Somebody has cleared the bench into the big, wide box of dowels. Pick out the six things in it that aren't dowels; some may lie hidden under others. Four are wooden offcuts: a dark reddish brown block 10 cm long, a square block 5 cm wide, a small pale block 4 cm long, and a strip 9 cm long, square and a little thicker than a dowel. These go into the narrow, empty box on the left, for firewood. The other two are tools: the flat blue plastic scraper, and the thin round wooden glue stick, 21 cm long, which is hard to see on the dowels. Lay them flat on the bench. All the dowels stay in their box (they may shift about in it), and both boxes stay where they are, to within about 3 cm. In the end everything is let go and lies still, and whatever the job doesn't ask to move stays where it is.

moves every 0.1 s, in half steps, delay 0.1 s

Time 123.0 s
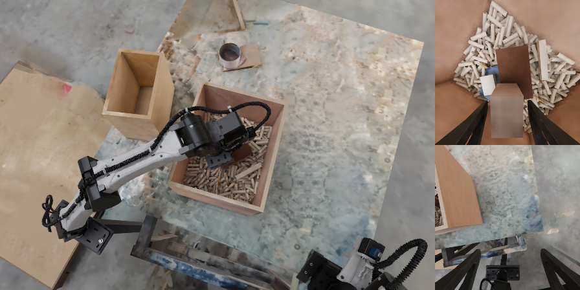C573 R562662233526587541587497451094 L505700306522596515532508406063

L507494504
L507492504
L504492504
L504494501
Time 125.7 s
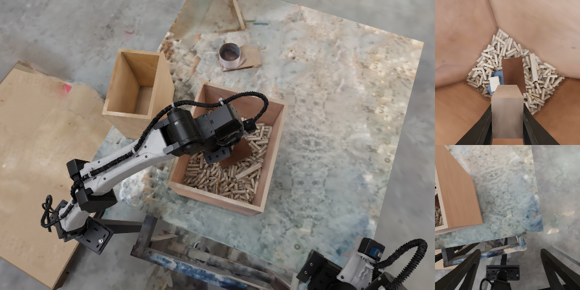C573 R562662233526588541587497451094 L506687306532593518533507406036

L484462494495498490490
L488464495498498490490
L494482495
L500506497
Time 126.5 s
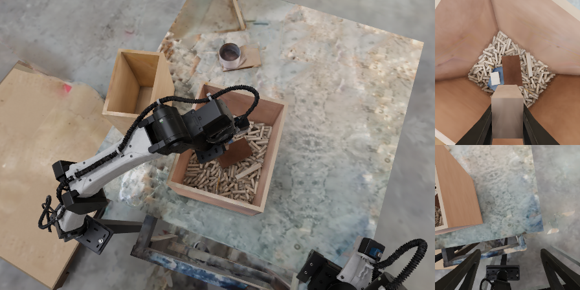C573 R562662233526588541587497451094 L503681305536592516535503406036

L510510504
L510510504
L510510504
L510510504
L507508504
L506506503
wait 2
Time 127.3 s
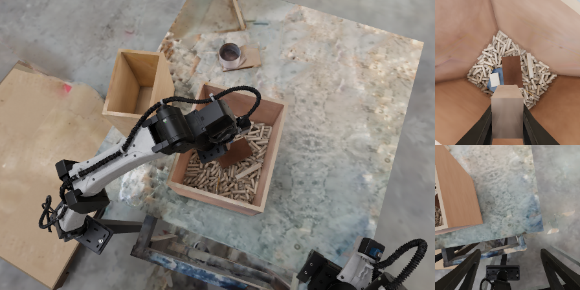C573 R562662233526588541587497451094 L504683305536592516535503406036

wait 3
L490470510500494492490
L482442519499488483490
L463402534500480470490
L445362545500472459490
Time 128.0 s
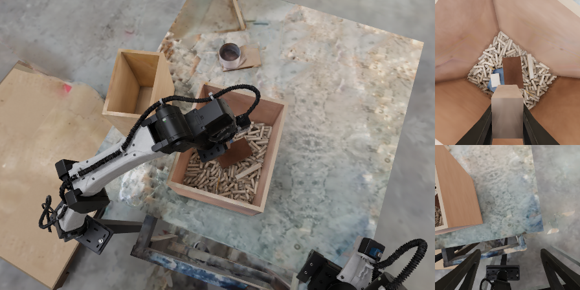C573 R562662233526588541587497451094 L503682306536592516537502407036

L417340554503464456490
L396332554504458455490
L376360557506454467490
L364398562503450479490
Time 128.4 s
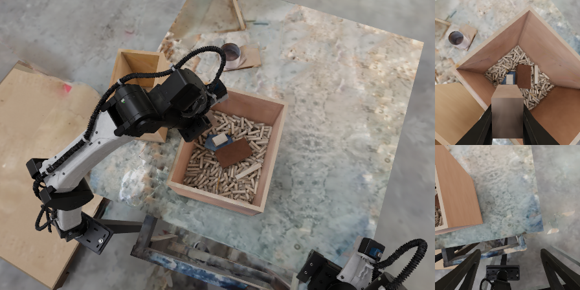C573 R562662233526588541587497451094 L492665318547584526555495417036

L357444566501446493490
L350476568499442501490
L345498567497440509490
L341502566499438513490
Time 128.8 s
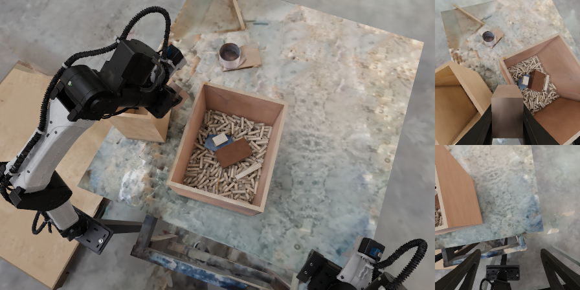C573 R562662233526588541587497451094 L472657331543582538575491434036

L344516563498438514490
L348532558495440517490
L369568547485446519490
L391588544482454516490
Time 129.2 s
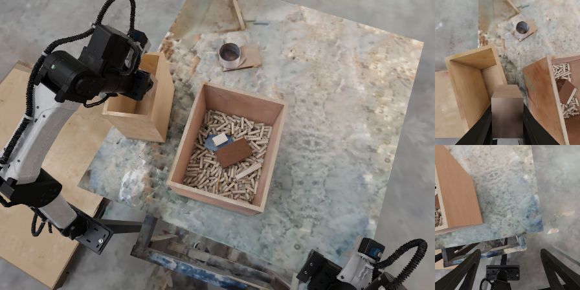C573 R562662233526588541587497451094 L450665343523587543592495460036

L432612532475466509490
L464630527472474504490
L496638519472482495490
L516646512468488490490
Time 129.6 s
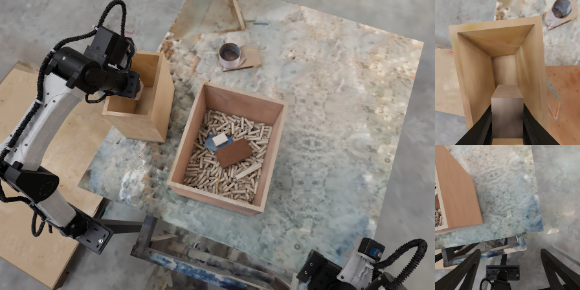C573 R562662233526588541587497451094 L439683348510594533597497478036

L520626502473492488490
L515600498481494488490
L508584491484494491490
L502584486483496492490
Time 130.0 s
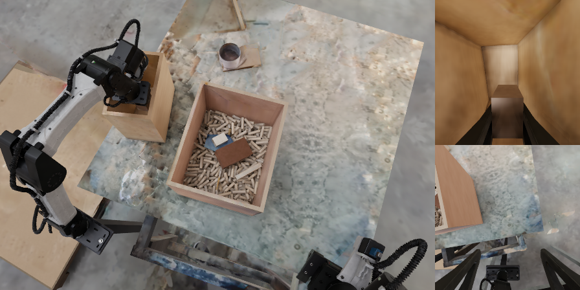C573 R562662233526588541587497451094 L441704348511597520598492482036

L498590479481496496490
L492600471479496499490
L489590462479496502490
L487576461482498502490
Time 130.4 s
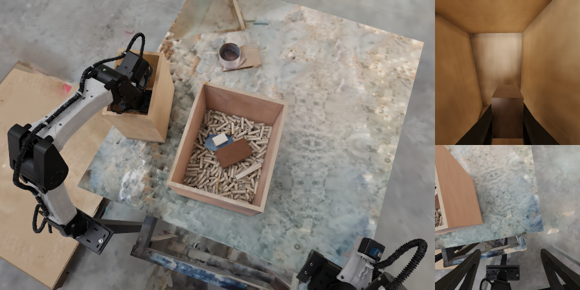C573 R562662233526588541587497451094 L441717345512598513598490485036

L487554464485498502490
L487540467487498502490
L489526474489498500490
L491518478492498500490
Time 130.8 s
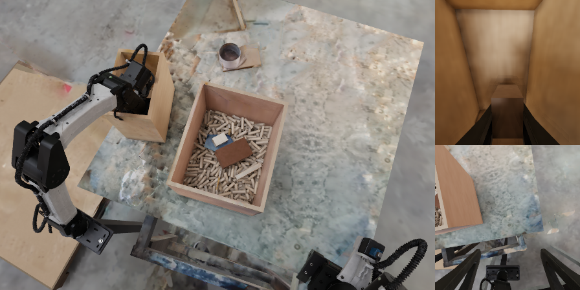C573 R562662233526588541587497451094 L440724342511599509599490486036

L492512479492498500516
L492512479492498500516
L491510478490500502515
L489510476490500502500
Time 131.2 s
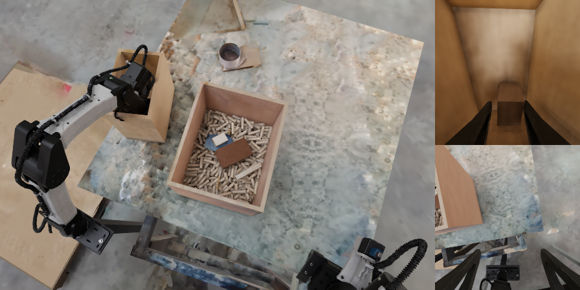C573 R562662233526588541587497451094 L440725342511599509599490486050

L489508479490500502500
L489506482492500503500
L492500488
L493500490
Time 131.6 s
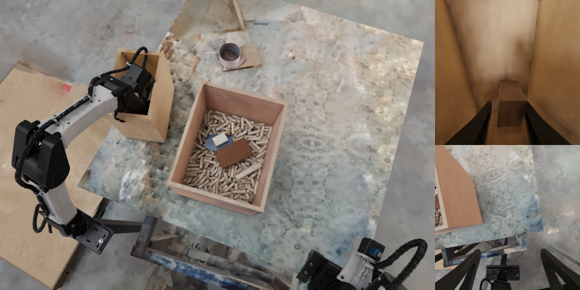C573 R562662233526588541587497451094 L440726341512599507598489486050

L493500490
L494500492
L496500496
L497498497
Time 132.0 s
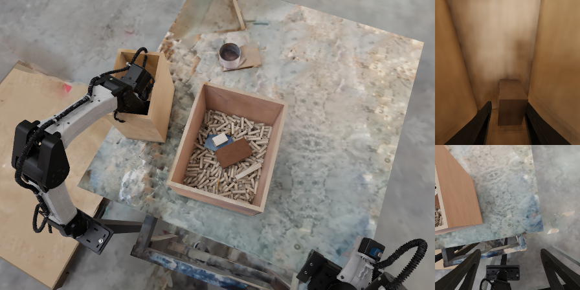C573 R562662233526588541587497451094 L439727340511599506599490486050

hold
hold
hold
hold
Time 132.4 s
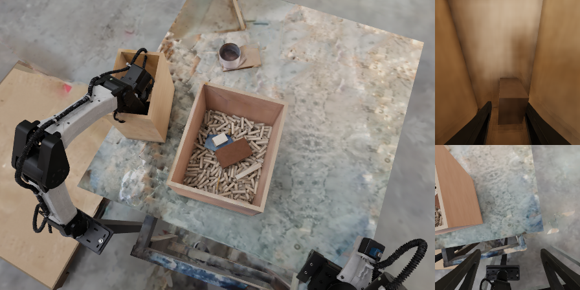C573 R562662233526588541587497451094 L439727339511599505599490487050

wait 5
L502478518507500501500
L504456534514500502500
L503430547520500505500
L501416552524500509500
L492412544525500512500
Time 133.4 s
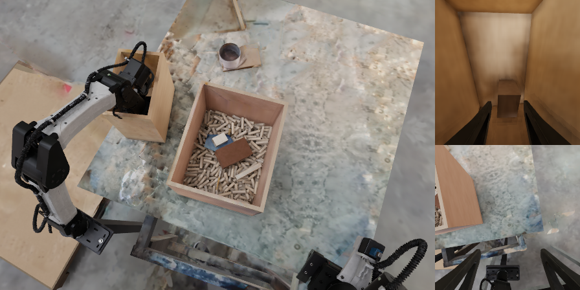C573 R562662233526588541587497451094 L440720343512599510599490486050

L487412537525500515500
L485410527523502516500
L488402525525502515500
L489396520527504515500
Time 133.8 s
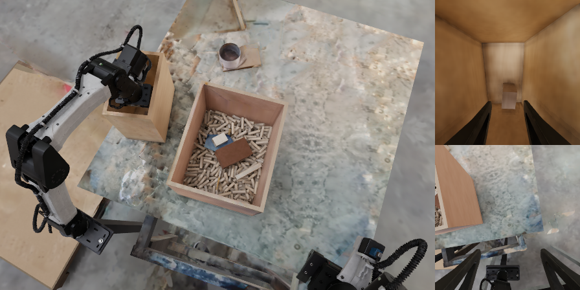C573 R562662233526588541587497451094 L439706350507598521599496487050

L488394516529506513500
L492382506532508513500
L494364500534510513500
L509334481541516511500
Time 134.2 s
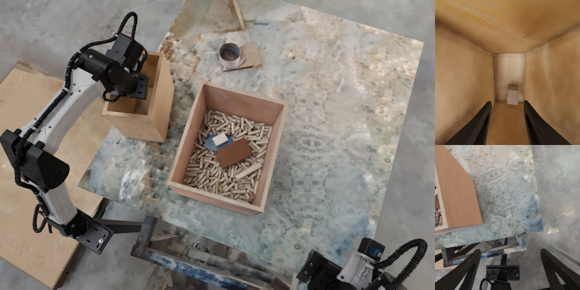C573 R562662233526588541587497451094 L437696353502596528599501487050

L517312464544522508500
L546326436540532501500
L569346420534540496500
L591390405521548495511
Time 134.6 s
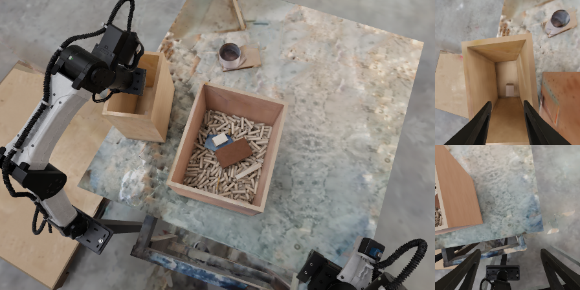C573 R562662233526588541587497451094 L443673347506590543597505476050

L604422400514552494511
L611452398508554497515
L615468397504556496509
L619480398503556494508
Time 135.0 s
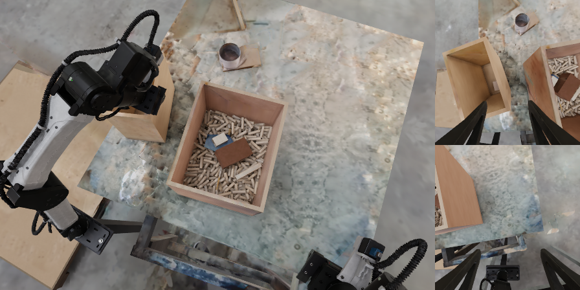C573 R562662233526588541587497451094 L462663330520588544586505450069

L624494402501556496500
L627518407500554500500
L633536413499552501500
L633556418497550506500
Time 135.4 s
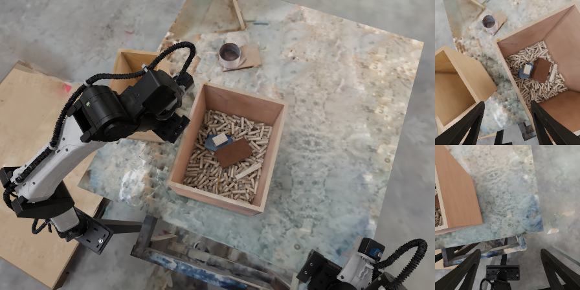C573 R562662233526588541587497451094 L477663316529588537573505431072

L631562423499548504500
L625576436500542506500
L621588446502538507500
L605596469500528508500
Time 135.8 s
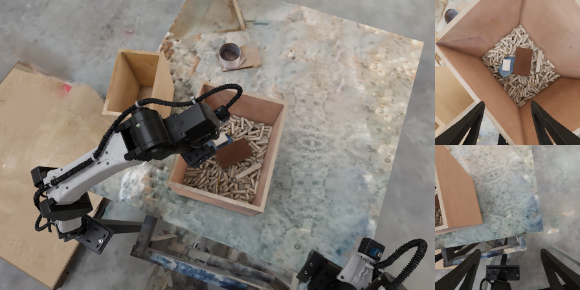C573 R562662233526588541587497451094 L493675303528592526555507417072

L589602487499520510500
L568584497500514506500
L554562501501510501500
L547530500505510494500
